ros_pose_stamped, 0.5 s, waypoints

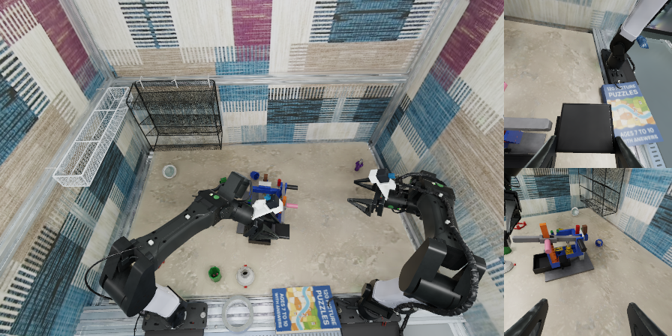R 299 -282 250, 49 83 -28, 86 -51 0, 73. L 196 -18 217, -23 -83 -50, -97 14 22, 51. Camera -112 48 915, 62 0 -79, -3 -100 -2
right_pose: {position: {x: 0.2992, y: -0.2821, z: 0.2501}, orientation: {x: -0.696, y: -0.397, z: -0.520, w: 0.298}}
right_gripper: {position: 0.0729}
left_pose: {position: {x: 0.1957, y: -0.0182, z: 0.2166}, orientation: {x: 0.607, y: -0.617, z: 0.249, w: 0.435}}
left_gripper: {position: 0.0512}

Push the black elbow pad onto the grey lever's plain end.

right_pose: {position: {x: 0.2991, y: -0.2821, z: 0.2502}, orientation: {x: -0.696, y: -0.396, z: -0.520, w: 0.298}}
right_gripper: {position: 0.0734}
left_pose: {position: {x: 0.2019, y: -0.0191, z: 0.2227}, orientation: {x: 0.606, y: -0.620, z: 0.250, w: 0.431}}
left_gripper: {position: 0.0105}
